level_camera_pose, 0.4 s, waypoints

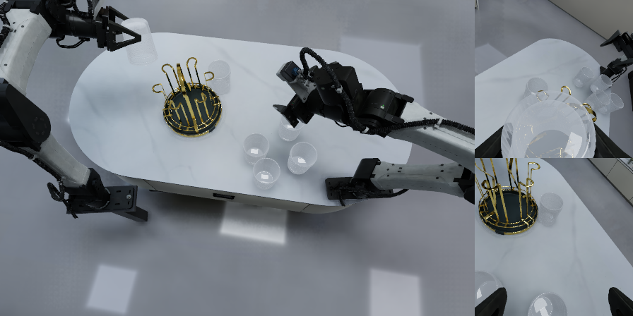R 121 612 405, -54 57 62, 61 -24 76, 93. L -272 554 554, 92 36 16, 30 -37 -88, 70. Camera 854, -1 94 35, 100 2 0
R530653351446557562561476576093 L432638388592536516530463412070

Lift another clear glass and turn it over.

R538672349461581543562489577094 L432639386596529506512480403063
